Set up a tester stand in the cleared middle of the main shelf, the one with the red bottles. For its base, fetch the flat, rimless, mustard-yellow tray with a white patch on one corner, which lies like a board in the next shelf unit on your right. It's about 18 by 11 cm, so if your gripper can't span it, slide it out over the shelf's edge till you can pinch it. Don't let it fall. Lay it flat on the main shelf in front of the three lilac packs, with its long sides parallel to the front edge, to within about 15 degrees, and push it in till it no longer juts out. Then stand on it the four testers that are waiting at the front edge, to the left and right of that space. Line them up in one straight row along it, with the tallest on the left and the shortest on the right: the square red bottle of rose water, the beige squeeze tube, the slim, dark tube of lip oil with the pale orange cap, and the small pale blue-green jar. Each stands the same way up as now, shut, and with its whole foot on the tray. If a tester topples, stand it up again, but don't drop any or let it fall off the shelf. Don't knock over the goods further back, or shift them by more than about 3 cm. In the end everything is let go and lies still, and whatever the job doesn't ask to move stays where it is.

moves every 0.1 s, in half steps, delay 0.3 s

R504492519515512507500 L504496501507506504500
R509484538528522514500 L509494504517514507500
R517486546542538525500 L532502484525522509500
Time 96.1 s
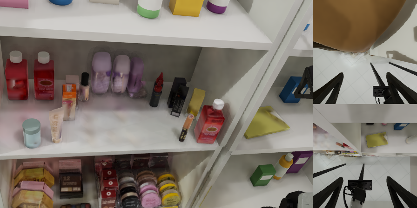C541 R610598390489589544597500524094 L402597364488588546598502521094

R525488550553550533500 L554500466533528511500
R529502547554554537500 L578502448536526511500
R531510547551554541500 L588506448538528512500
R532526555546552546500 L600520467539522508500
R533538562543552551500 L605528486538516504500
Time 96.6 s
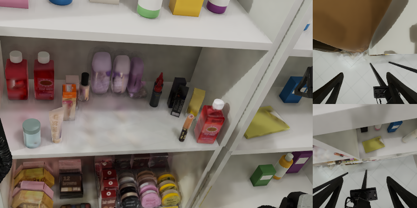C541 R614602394492579561600509502094 L408603357491585552599501514094

R533552568536548556500 L608532511534508505500
R535556570533546560500 L603530527531502506500
R535558572528542563500 L598524540530502504500
R533558570528540563500 L582520539528496502500
R532556566528538563500 L564516535525492499500
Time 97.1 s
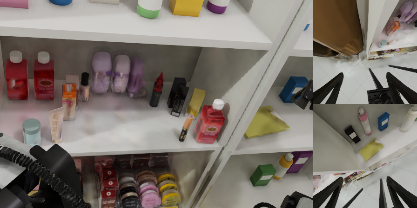C541 R621619401494568573587539471094 L431613351494575565600502506094

R531556561526536562500 L553512533523488498500
R531554551526536562500 L543506531523486498500
R529546547527536560500 L538502532523486498500
R529542536527534556500 L535498531525484499500
R529540528526534554500 L532496533527484499500
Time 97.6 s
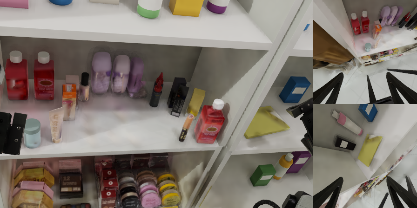C541 R626641408490562578554569452094 L451621355501568573600502496094

R530538522524534544500 L534494535527484497500
R529536518522532535500 L535492540529484496500
R519532526516522520500 L546494538528488493500
R512532533513512509500 L554496535528494491500
R499530524503504505500 L551500522520500494500
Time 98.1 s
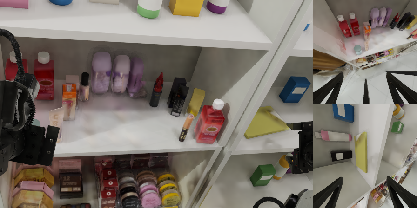C541 R630658409489556582515582445094 L464627359506563577600502490094

R490534510495498505500 L543504511511506496500
R493518503 L520496510509500496500
R498510502 L506492511507496495500
R499500504 L497488514509492496500
R501498504 L497486514509492496500
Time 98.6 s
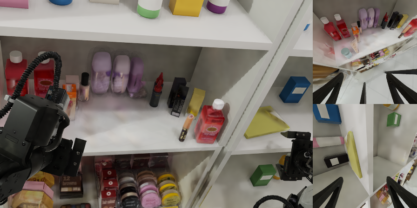C541 R629668410487558580506581442094 L476631359514561578598502481094

L497484514509494496500
L500486512509494496500
L500488510507496497500
L498492508504496499500
L499496504
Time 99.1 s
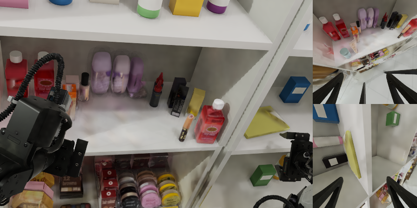C541 R629668411487558580506581442094 L476631360513559579598502482094

hold
hold
hold
hold
R509490518509504494500
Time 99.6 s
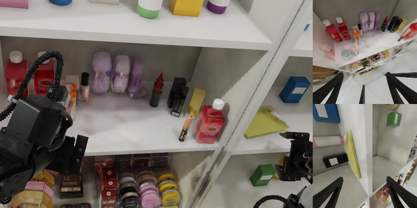C541 R629668411487557581507582443094 L476630361512558581599501485094

R519480536519506487500
R522496551521508488500
R525510558518510489500
R518518553513514495500
R516508552513516496500
R517490556517520495500
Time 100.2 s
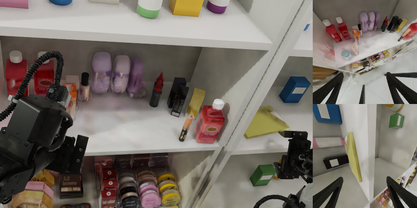C541 R629672415489556582507583445094 L476630361512558581599501484094

R517484558517522495500
R516480560519522496500
R516478562519522498500
R513480560519522498500
R509480559519520498500
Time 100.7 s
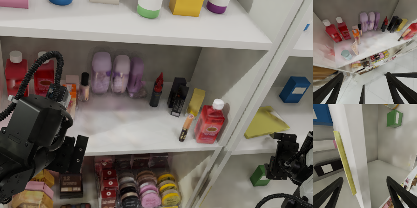C541 R627678420495556583502583444094 L476630361512558581599501484094

R504490550517514497500
R504498542515510497500
R505514525507504497500
R503526515500502500500
R504522509
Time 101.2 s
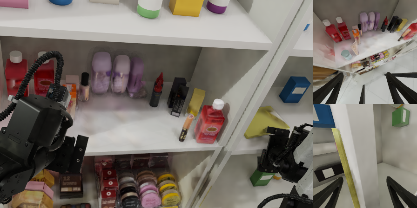C541 R624680427500552585498585448094 L476630361512558581599501484094

R503520505
R502520500492500500500
R502520500492500500500
R502520500492500500500
R502520500491500502500
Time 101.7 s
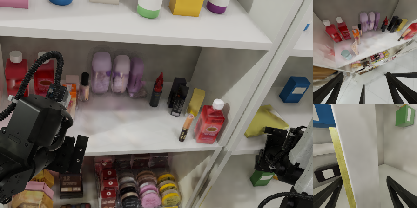C541 R625681429501549587499587451094 L476630361512558581599501484094

R502520498491500502500
R501520494491500502500
R500520492491500502500
R500520492491500502500
R498520489491500502500
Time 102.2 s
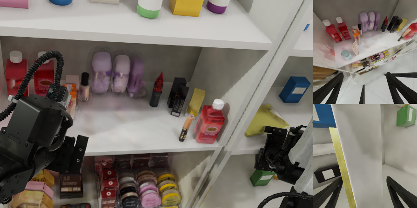C541 R625681430501549587499587452094 L476630361512558581599501484094

R498520489491500502500
R498518489491500502500
R498516489492500500500
R498516489492500500500
R486524469487484502500
R474530448481470504500
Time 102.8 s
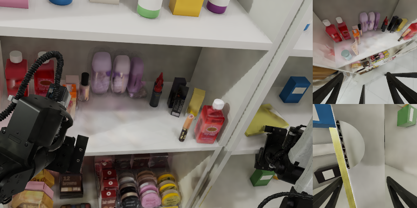C541 R625681431501548588499588452094 L476630361512558581599501484094

R471534421476458505500
R469536398472454507500
R471538382470454508500
R471538378472458509500
R476532387474464509500
R480528394476470507500
R494520419481484502500
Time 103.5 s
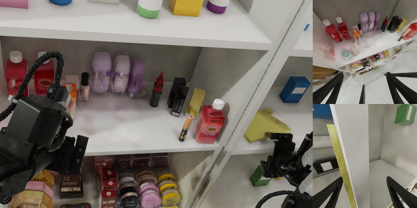C541 R627680421484551584509586449095 L476630361512558581599501484094

R507514446488496498500
R496518456485498501500
R488522459483500505500
R476522455475502511500
R469520449468504516500
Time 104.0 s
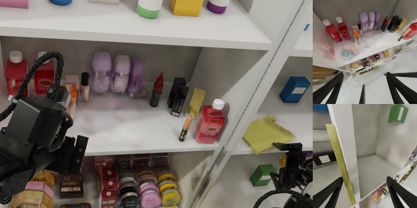C541 R630680412477554581514584448095 L476630361512558581599501484094

R472492456471504515500
R476466467476502509500
R493446493492502498500
R508430520513498486500
R515444529517498485500
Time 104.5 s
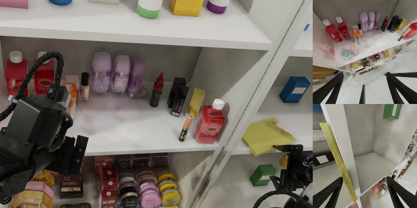C541 R628679407475561575508578438095 L476630361512558581599501484094

R515456525517498487500
R514466523515500489500
R514466523515500489500
R514464523515500489500
R514464523516498489500
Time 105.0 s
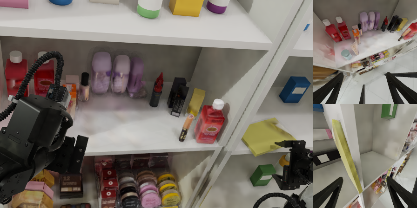C541 R627675407476563574509578438095 L476630361512558581599501484094

R514466521514498491500
R511476516511500494500
R506484511509500496500
R503490507507500497500
R501492506
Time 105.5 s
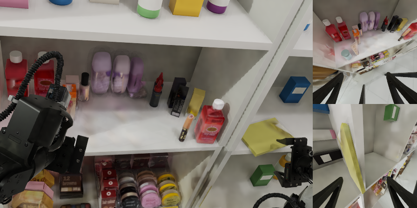C541 R629672409478561576512579441095 L476630361512558581599501484094

R500496502
hold
hold
R496502497
R495502497
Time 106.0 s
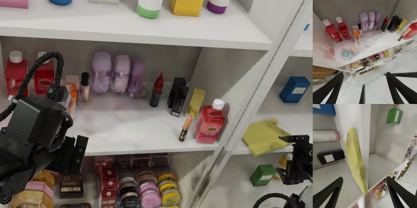C541 R630670410479559578513581443095 L476630361512558581599501484094

R495504497
R495504497
R495504497
R495504495
R497504495
R498504498
hold
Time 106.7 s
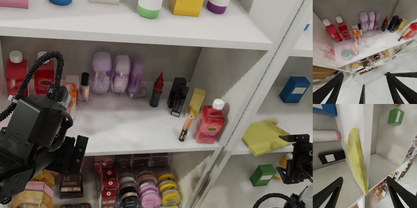C541 R629670410479558579514581443095 L476630361512558581599501484094

hold
R509500516505502497500
R520496535510506492500
R518506551510506490500
R520516561510508490500
R516526560507506493500
R516526560507506493500
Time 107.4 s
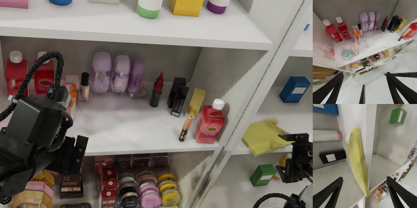C541 R628671413478557580514583445095 L476630361512558581599501484094

R519524549507504493500
R520524535506504491500
R517530518499504496500
R513536507494504499500
R513526507495504497500
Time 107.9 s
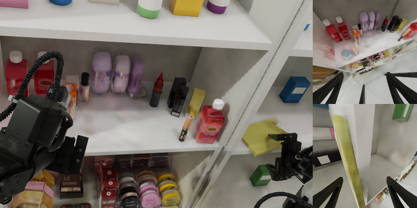C541 R626679418477557579514582445095 L476630361512558581599501484094

R513522505495504497500
R512522502492506498500
R512522502492506498500
R512522500492506498500
R510522500490504498500
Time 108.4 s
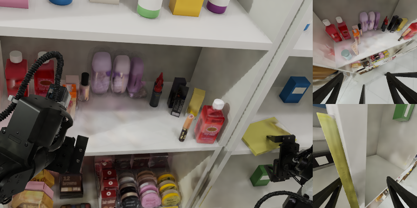C541 R627680419476556580514583446095 L476630361512558581599501484094

R509520498490504500500
R507520495490506500500
R504520491490504500500
R502520488489504502500
R502520488489504502500
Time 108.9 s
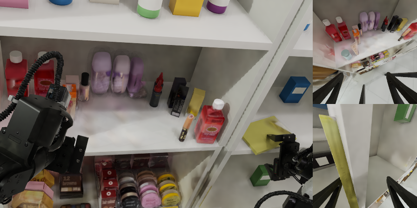C541 R628680421477555580515584447095 L476630361512558581599501484094

R500518488489504502500
R500518488489504502500
R500518488492504500500
R497518473492500500500
R494518458494496501500
R494520440491494502500
R493522425491494504500
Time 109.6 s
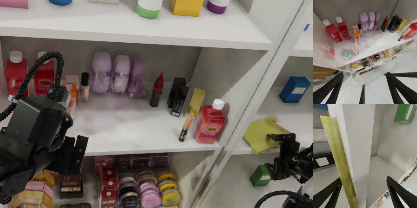C541 R628680421477555580515584447095 L476630361512558581599501484094

R500518429491500504500
R502518437489504504500
R498518451487504504500
R492518460487502504500
R484522460485500505500
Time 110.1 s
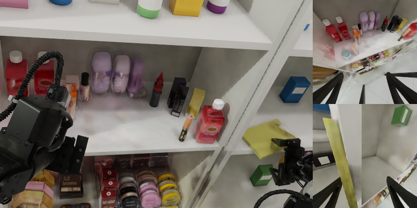C541 R631680416478554581515584449095 L476630361512558581599501484094

R480526455482500509500
R471516453481498513500
R459506451480494518500
R454476462495482517469
R453444478513470517469
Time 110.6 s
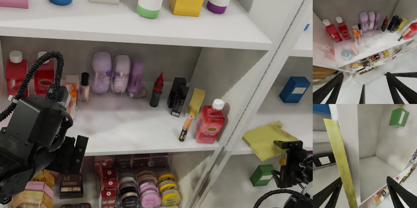C541 R631680415478554581515584448095 L476630361512558581599501484094

R453440482533454521482
R454442487550444524500
R464444497562442525500
R471446500566446525500
R488452508554460515500
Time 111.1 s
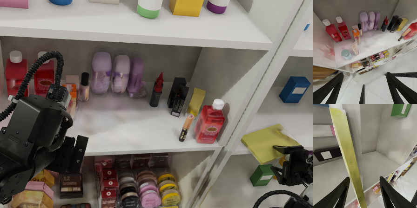C541 R627676410464550579512586451065 L476630361512558581599501484094

R502460513542472504500
R498462510533482500500
R495464503526488501500
R490466498522490502500
R492466498522490502500
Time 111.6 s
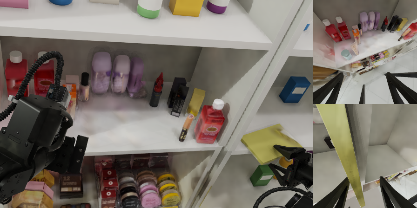C541 R628676413447532578512595470065 L476630361512558581599501484094

R492466498520492504500
R492466498520492504500
R494468499518494504500
R494474499516494503500
R494478499512496502500
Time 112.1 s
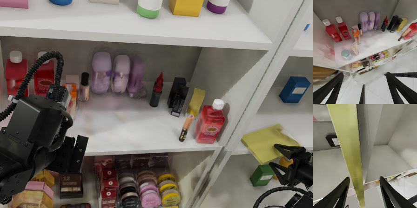C541 R627675413445529578513596473065 L476630361512558581599501484094

R496484499508496500500
R500490500
R500494500
R502496500
hold
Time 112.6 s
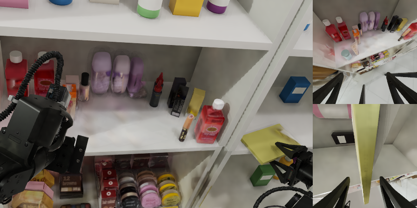C541 R626672412443523578511597479065 L476630361512558581599501484094

hold
hold
hold
hold
hold
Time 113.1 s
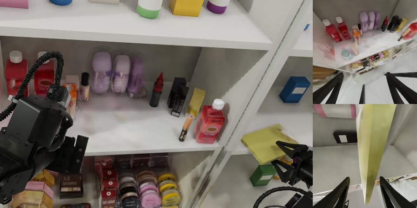C541 R626671413443523579513597481065 L476630361512558581599501484094

hold
hold
R502500502500502500460
R502500502500502500460
R500502502498502500460
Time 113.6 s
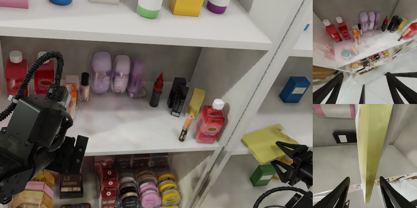C541 R626671412443523579512597480065 L476630361512558581599501484094

R500502500500500500474
R500500500500500500484
R502510500495502497487
R502516500493504496488
R502516500493504496488
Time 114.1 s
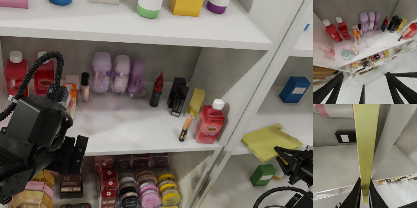C541 R626669413441519579510598484013 L476630361512558581599501484094

R504516501493504496488
R501516496490504498490
R499516494487504502490
R492508488482502507490
R487500481480502510490
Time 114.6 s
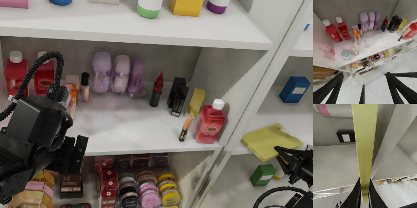C541 R626669413441519579510598484013 L476630361512558581599501484094

R489484475469504512490
R487470471462506515490
R494462470449514510490
R500458471438520506490
R499458463430526502490
R496456456427530500490
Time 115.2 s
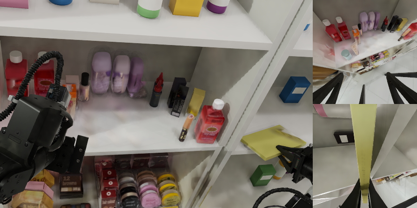C541 R626665411446532578515595471012 L476630361512558581599501484094

R486458438425532499490
R478458426423534497490
R469458412426536493490
R462458403427536489490
R447452406437530487490
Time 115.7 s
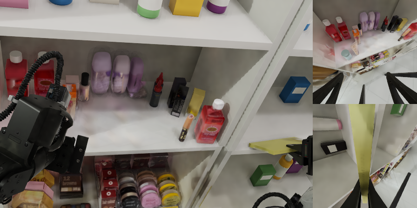C541 R629658403469569565519572433012 L476630361512558581599501484094

R441440419448524484490
R425436444468510487490
R416438461481502492490
R408450471490494500490
R403456476493488503490
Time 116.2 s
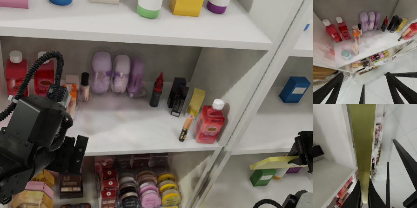C541 R620651386489593535520536409012 L476630361512558581599501484094

R404458483501486506490
R402458489504484509490
R402458491508482512490
R398458490509480514490
R392460491513480515490
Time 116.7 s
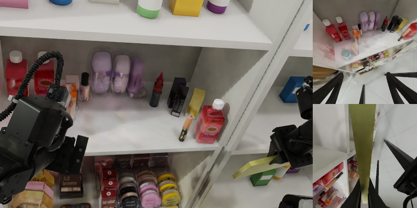C541 R601648380489596525538527412012 L476630361512558581599501484094

R385462495515480517490
R376462500520480520490
R366460508526482524490
R347458510537482530490
R334456516542486535490
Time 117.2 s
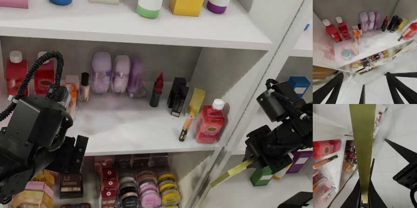C541 R583647373485596524559528424012 L476630361512558581599501484094

R319458519553492543490
R310460523558498548490
R318460525559504551490
R331462529557510552490
R352458536554518556490
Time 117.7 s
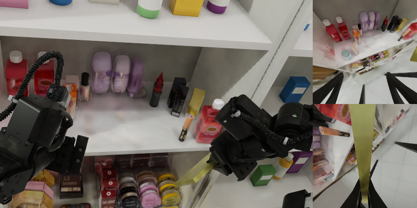C541 R553648371470585544569551449012 L476630361512558581599501484094

R364456536552520557490
R380454537547524558490
R391452537543526560490
R405452538541528561490
R415452538537530560490
